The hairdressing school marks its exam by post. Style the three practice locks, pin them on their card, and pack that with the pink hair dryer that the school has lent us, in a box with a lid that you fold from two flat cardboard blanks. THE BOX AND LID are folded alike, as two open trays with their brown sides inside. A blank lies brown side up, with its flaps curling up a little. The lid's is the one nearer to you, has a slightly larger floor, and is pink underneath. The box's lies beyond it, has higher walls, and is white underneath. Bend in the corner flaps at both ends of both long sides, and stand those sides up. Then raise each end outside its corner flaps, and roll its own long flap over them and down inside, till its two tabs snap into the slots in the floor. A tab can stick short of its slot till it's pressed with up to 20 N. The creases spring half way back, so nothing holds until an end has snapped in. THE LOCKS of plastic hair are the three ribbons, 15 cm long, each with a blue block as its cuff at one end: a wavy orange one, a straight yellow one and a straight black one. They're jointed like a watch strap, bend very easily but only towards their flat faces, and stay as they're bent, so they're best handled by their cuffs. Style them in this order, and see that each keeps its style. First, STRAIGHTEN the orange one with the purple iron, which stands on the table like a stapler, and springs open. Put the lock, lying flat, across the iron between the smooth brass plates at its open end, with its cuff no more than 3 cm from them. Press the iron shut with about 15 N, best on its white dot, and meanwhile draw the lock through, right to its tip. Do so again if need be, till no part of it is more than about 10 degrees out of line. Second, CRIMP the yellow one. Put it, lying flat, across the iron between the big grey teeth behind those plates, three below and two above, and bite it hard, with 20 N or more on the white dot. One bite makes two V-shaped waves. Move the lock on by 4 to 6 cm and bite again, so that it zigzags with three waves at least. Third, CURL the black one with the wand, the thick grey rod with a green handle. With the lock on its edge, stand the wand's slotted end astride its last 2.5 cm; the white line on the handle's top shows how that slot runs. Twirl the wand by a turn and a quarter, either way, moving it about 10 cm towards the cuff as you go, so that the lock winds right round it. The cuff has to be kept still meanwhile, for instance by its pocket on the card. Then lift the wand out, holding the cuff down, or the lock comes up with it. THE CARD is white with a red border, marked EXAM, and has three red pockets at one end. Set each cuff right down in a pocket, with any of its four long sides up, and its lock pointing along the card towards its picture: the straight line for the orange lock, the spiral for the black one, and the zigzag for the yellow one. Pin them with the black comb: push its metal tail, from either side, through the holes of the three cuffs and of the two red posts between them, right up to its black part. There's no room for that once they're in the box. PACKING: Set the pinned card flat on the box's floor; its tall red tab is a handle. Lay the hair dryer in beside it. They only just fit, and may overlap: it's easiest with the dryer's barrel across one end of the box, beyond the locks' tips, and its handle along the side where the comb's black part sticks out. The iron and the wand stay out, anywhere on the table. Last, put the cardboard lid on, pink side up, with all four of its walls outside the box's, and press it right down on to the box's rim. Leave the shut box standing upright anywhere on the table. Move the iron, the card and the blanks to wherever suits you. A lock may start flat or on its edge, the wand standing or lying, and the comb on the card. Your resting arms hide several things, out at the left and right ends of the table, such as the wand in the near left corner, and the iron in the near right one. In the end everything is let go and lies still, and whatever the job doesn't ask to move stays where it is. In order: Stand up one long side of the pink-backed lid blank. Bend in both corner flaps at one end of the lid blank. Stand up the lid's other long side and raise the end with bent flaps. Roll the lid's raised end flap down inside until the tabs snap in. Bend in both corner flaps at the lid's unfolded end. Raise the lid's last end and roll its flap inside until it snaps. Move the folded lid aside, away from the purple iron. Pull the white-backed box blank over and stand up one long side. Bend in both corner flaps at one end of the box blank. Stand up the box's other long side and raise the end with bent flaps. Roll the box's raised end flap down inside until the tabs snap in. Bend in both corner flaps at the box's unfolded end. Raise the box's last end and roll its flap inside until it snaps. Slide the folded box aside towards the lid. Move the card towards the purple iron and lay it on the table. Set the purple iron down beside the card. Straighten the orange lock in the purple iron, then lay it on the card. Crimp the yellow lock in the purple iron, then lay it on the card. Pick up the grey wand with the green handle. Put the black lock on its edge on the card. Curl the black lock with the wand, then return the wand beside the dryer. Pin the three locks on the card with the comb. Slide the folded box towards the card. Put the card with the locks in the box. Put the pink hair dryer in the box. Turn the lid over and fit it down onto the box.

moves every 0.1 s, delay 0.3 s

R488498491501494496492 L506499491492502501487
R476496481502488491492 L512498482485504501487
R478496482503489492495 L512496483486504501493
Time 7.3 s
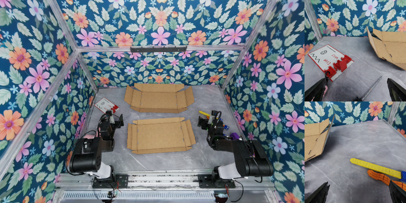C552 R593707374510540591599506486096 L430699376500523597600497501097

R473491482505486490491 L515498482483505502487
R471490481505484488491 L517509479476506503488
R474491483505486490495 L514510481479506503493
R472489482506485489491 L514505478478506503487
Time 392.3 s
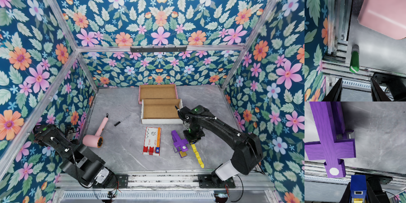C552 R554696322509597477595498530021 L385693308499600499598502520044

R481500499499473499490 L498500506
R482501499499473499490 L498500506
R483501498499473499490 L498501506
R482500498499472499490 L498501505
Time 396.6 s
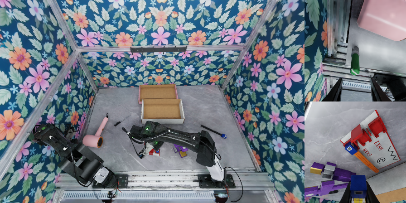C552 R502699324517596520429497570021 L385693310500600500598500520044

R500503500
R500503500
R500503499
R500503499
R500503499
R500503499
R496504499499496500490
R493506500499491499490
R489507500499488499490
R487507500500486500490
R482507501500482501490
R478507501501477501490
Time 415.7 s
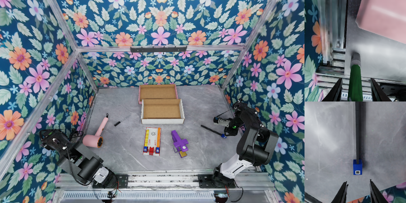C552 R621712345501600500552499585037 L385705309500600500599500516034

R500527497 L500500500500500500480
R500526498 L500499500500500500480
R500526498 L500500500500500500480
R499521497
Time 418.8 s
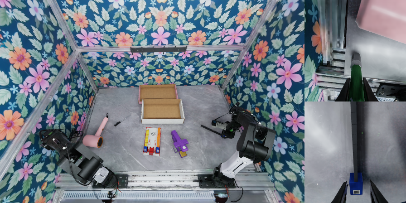C552 R621723346501600502553498585037 L385705309500600500599500516020

R498506496
R498506496
R498506496
R499505497
R499503499
R500503500
R500503500
R500503499
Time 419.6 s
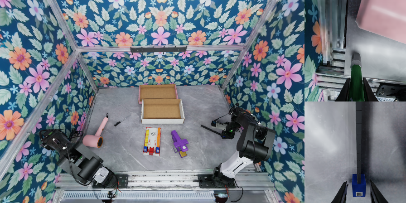C552 R621724345501600501553498585037 L385705309500600500599500516020

R500503499
R499503499
R499503499
R499503499
R499503499
R499503499
R500502499499499500463
R499502499499499500463
R499502499499500500481
R499502499499500500480
R499502499499500500480
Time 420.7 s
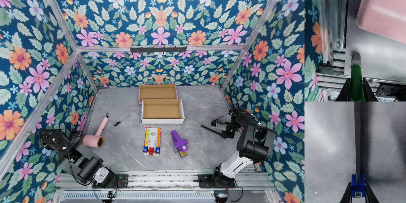C552 R621724345501600501553498585020 L385705309500600500599500516020

R499502499
R500502499
R500502499
R500502499
R500502499
R500502499
R500502499
R500502499
R500502499
R500502499
R500502499
R500502499
R500502499
R500484498 L501490500
R500466498 L503481500
R501451499 L511478502500502500490
R502441502 L518476505501504501490
R501446500 L520480504501504501490
R499445496 L527484505501504500490
R498443494 L532488506501504500490
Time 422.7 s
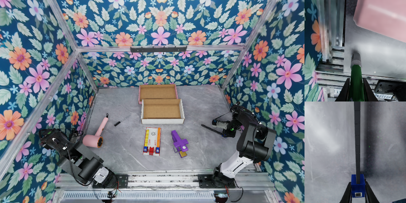C552 R621717346500600499553501585020 L387702309501600499599499514020

R499448496 L531492506500504500490
R491448494503502499490 L537494505500504499490
R482450491502504499490 L540495506499504498490
R483459491502504499490 L531496504
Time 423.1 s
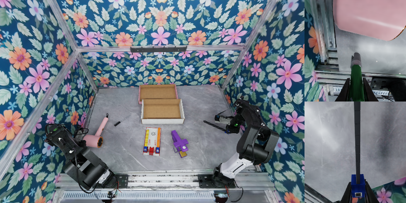C552 R621703347500600499553501585020 L396698312499600501600501504020

R473467492503506498490 L530495506500503499490
R465477490503510498490 L530496509500504499490
R456481490503512498490 L537496514500508499490
R467484490503511499490 L528497510500505499490
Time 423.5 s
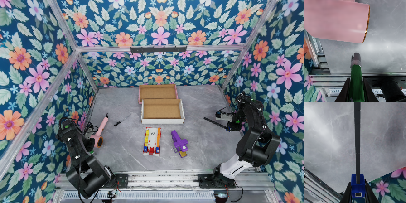C552 R616696345500600498556502583020 L406697315500600500600500496020

R470486490503514499490 L527497511500504500490
R468488490503515499490 L528496515500506500490
R459488489504516499490 L535496520500510500490
R466487491504513498490 L526495517501506500490
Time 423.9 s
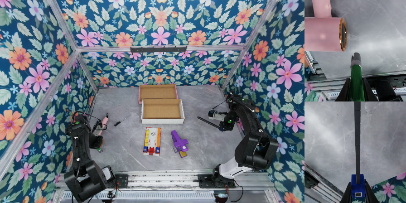C552 R604694344500600497562502578020 L416697319500600500599500484020

R468487491505515498490 L524494520501505500490
R467488491504516499490 L525492525502507500490
R461489490504517499490 L530491530502510500490
R469488492505514499490 L523492525502508500490
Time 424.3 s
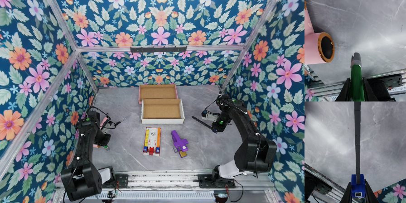C552 R593694342500600497568502573020 L425697323501600499596499473020

R470488492505516499490 L520493525503507500490
R468488492505517499490 L520493526503508500490
R461489492505517499490 L524492531503510500490
R470489493505515500490 L519493527503509500490
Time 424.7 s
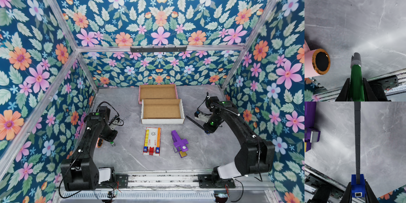C552 R579694340501600497576501565020 L435696330501600497591498459020

R471489494505516500490 L518492527504509500490
R470489495505517500490 L519492527503510500490
R461489495505517500490 L524491532503513500490
R468489498505514500490 L519493526502512500490
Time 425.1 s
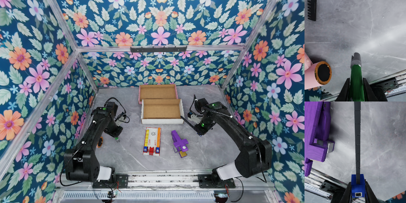C552 R567694337502600497583500556020 L441695337501600498586499450020

R468488501506516500490 L518494525502512500490
R465487501506517501490 L519493525502513500490
R458486500507517501490 L524492530502516500490
R467487501506514502490 L520493524502513500490
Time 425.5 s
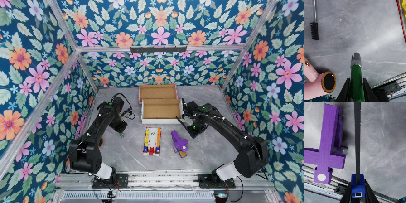C552 R556695334503600496588500547020 L447694345501600499580499440020

R468487501506516502490 L511495513501508501490
R466487502506517502490 L503496505500504501490
R457486501506517502490 L501496503
R465487501506513502490 L501496503
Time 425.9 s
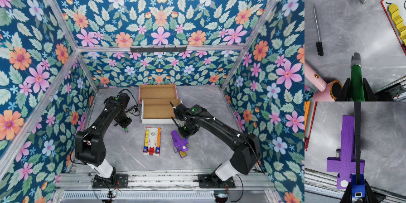C552 R545695332503600496592498538020 L453694351501600500572499431020

R467487501506514502490 L501496503
R466486501506516502490 L501497503
R458485501506517503490 L502497504
R466487500506513503490 L502497504
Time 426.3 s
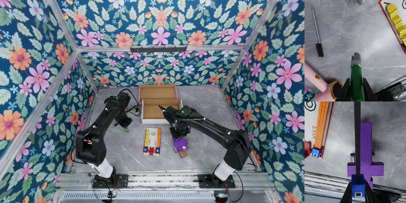C552 R532695330504600496596498526020 L453693351501600499572499430020

R468487500505514503490 L502496504
R466486500505515503490 L502496504
R457485500506516504490 L502496504
R466487499505512503490 L501497504
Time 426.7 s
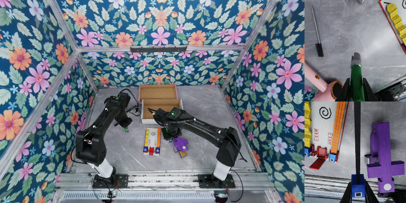C552 R520695328503600497599497515020 L453693351501600499572499430020

R468488498505513503490 L502497504
R467487500505514504490 L501497503
R459486500506515505490 L501498502
R468487499506512504490 L501498502
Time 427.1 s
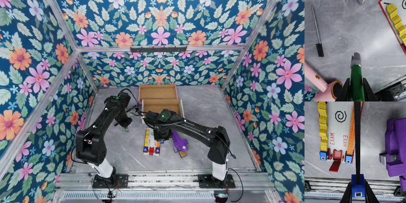C552 R508695327502600497600499505020 L453693351501600500572499430020

R475493499505511503490 L501498502
R481498502505511502490 L501498502
R484502505505509502490 L501498502
R487505505505506502490 L501498502
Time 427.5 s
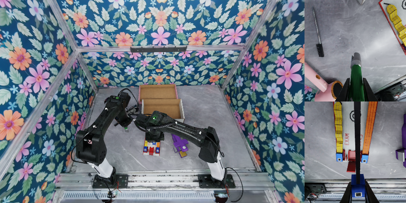C552 R498696325499600498600500496020 L453693351501600500572499430020

R491507506505504502490 L501499501
R494509507505502502490
R496514507505501502490
R496517507505501501490
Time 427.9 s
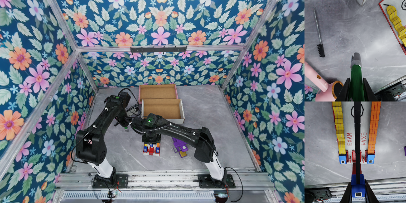C552 R494700324500600498599499489020 L453693352501600500571500430020

R495517507505501502490
R494516508505501502490
R494508508505501502490
R494507508505501502490
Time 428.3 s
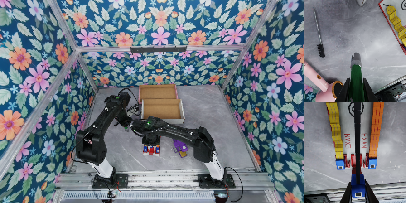C552 R495708324503600497599497489020 L453693352501600500571500430020

R495506508505500503490
R497507507505500502490
R497503507505500502490
R495500508505500502490
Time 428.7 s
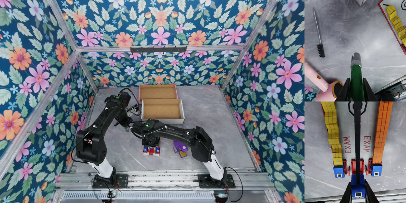C552 R495714324503600497599497488020 L453693352501600500571499430020

R495500508505500502490
R497502507505500501490
R498503507505500501490
R498503507505500501490
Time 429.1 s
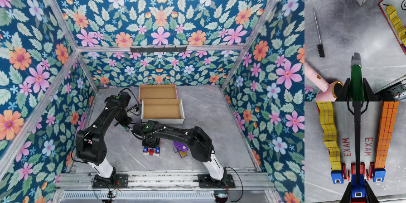C552 R494716324502600497599497488020 L453693352501600500571499430020

R497500507505500501490
R497497508505500502490
R497495507505500502490
R498494507505500501490
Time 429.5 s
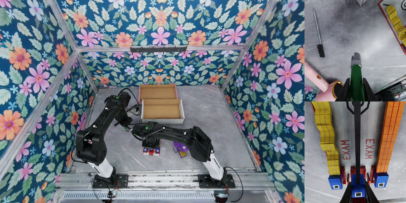C552 R494719324503600497599497488020 L453693352501600500571499430020

R498492507505500501490
R498492507505500501490
R498492507504500501490
R498492507504500501490
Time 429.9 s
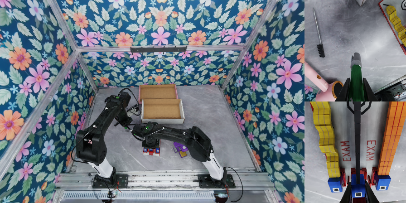C552 R494720324503600497599496488020 L453693352501600500571499430020

R498492507505500502490
R497491507505500502490
R497491507505500502490
R498491507505500502490
R498491507505500502490
R498491507505500502490
R497487508506500502490
R497484510507500502490
R497487508505500502490
R497490505503500502490
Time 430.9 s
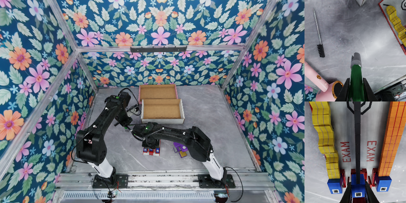C552 R494720324503600497599497488020 L453693352501600500571499430020

R497490504503500502490
R497490504503500502490
R497490504503500502490
R497490504503500502490
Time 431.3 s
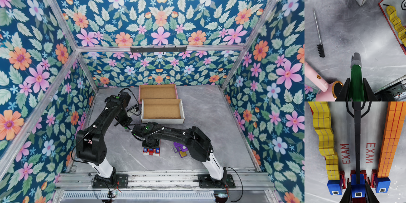C552 R495720325504600499599496488020 L453693352501600500571499430020

R497490504503500502490
R497490504503500502490
R497491503502500502490
R496491503502500502490
R497491502
R497492502
R498493501
R498493501
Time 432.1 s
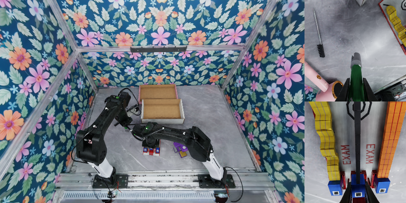C552 R494720326504600500599496488020 L453693352501600500571499430020

R498493501
R498493501
R498493501
R498493501
R499494500
R499494500
R499494500
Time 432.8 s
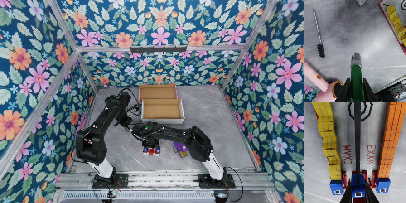C552 R494719326503600500599497488020 L453693352501600500571499430020

R499494500
R499495500
R500495500
R500495500
R500495500
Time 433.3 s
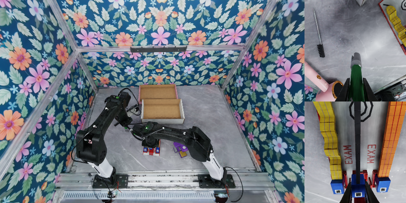C552 R494719326503600500599497488020 L453693352501600500571499430020

R500495500
R500495500
R500495500
R500496500
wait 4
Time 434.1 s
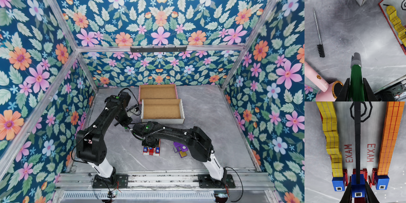C552 R494718326502600501599498488020 L453693352501600500571499430020

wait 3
R500502498
R501503497
R502504495500499500490
R503505494
R503505496
R501505498
R500505500
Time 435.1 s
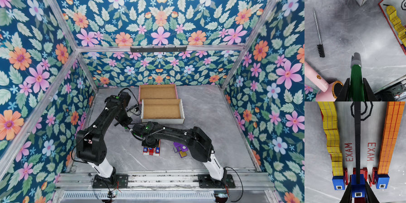C552 R494718325502600501599498489020 L453693352501600500571499430020

R501506499
R502507499
R502508499
R502508499
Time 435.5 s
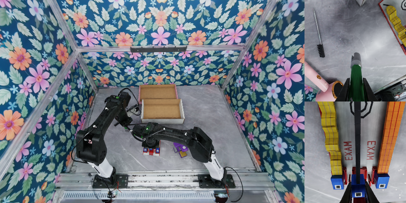C552 R494718325502600501599498489020 L453693352501600500571499430020

R501510499
R502511499
R502512499
R501512499
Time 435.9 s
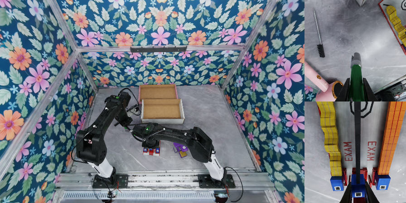C552 R494719325502600501599498489020 L453693352501600500571499430020

R501513499
R501511499
R502511499
R502510499
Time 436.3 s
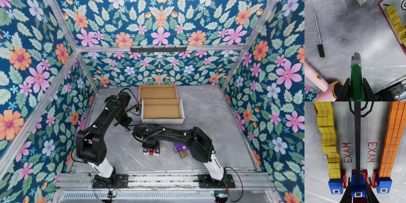C552 R494720325501600501599499489020 L453693352501600500571499430020

R503509499
R503509499
R503509499
R503509499
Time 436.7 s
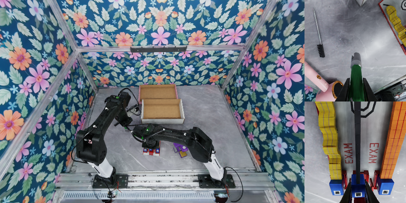C552 R494721325501600501599499489020 L453693352501600500571499430020

R503509498
R503509499
R503509499
R503509498
R503509499
R503509499
R503509499
R503509499
R504509499
R503509500
R502507500
R502507500
R502507500
R502507500
R502507500
R502507500
R503507500
R503506500
R503506499
R502506499
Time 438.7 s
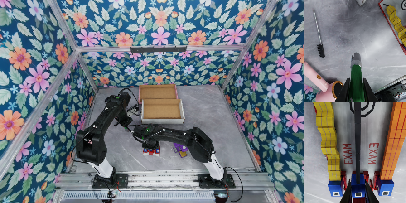C552 R494721325501600502599499489020 L453693352501600500571499430020

R502506499
R503506499
R502506499
R502506499499499499504
R502506500
R502506500
R503506499499499498490
R502506498
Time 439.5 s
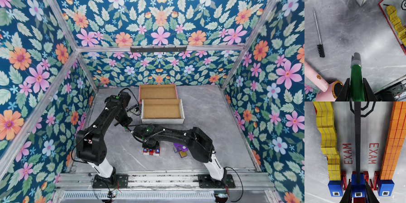C552 R494721325500600502599500489020 L453693352501600500571499430020

R502506498499499498514
R502506499499499498507
R502506500
R501503500
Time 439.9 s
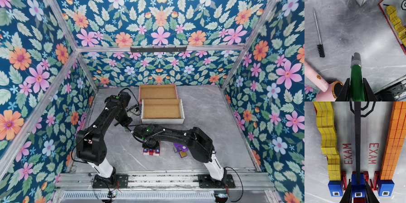C552 R494722325501600502599500489026 L453693352501600500571499430020

R500502500
R500502500
R500502500
R500490499
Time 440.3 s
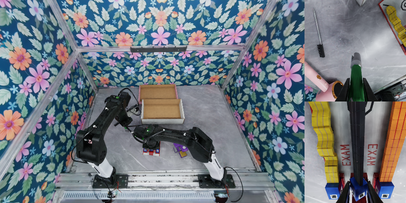C552 R494722325501600502599499489027 L453693352501600500571499430020

R499478499
R499464499
R498452500
R501459499
R510462498500493500500
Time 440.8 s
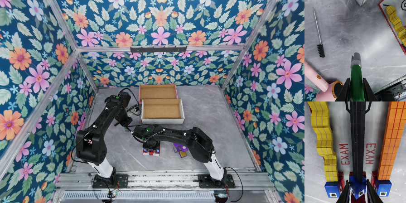C552 R494719325502600502599498489027 L453693352501600500571499430020

R517464497501487500500
R519465498503482502492
R519466499504480504492
R521473502505477505490
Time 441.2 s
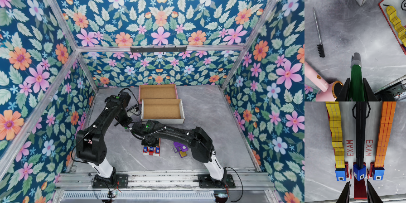C552 R495712325503600501600497493027 L453693352501600500571499430020

R520479505506475505494
R519482506507473506492
R516481506508471507495
R512480506508473507500 L515501502
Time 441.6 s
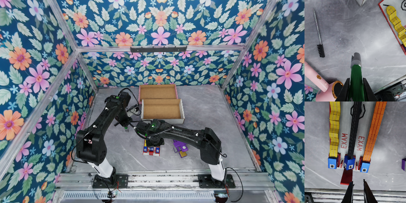C552 R502706324501600504599499513014 L453693352501600500571499430020

R509481506507475507500 L530502505500502500490
R507482506507478507500 L542503507
R504485505505483506500 L532503506
R505485505505484506500 L529502506500497499490
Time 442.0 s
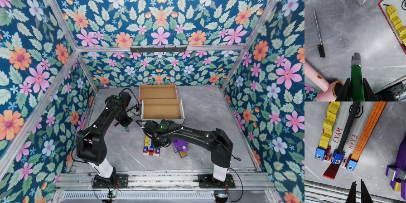C552 R509704324497600508592500539009 L459693352500600500568500427020

R505484505506483506500 L532502507501497499490
R508484503506482506500 L540502509
R504483503505485506500 L532503505500498499490
R504483504506485506500 L531503505500498499490
